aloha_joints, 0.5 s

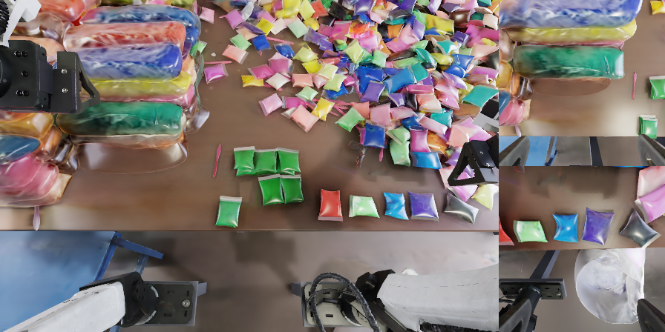R joints -42 95 92 -92 1 -39, 199 -400 184, -7 6 -100, -6 -100 -5, 93. L joints 13 77 99 -85 5 12, 273 264 309, 47 2 -88, 0 -100 -2, 94. Camera 53 -1 552, 43 0 -90, 0 -100 0
[0.229, 1.341, 1.732, -1.475, 0.087, 0.210, 1.00, -0.740, 1.664, 1.609, -1.604, 0.011, -0.687, 0.99]

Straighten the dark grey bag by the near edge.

[0.229, 1.341, 1.732, -1.475, 0.087, 0.210, 1.00, -0.731, 1.639, 1.660, -1.600, 0.006, -0.693, 1.00]
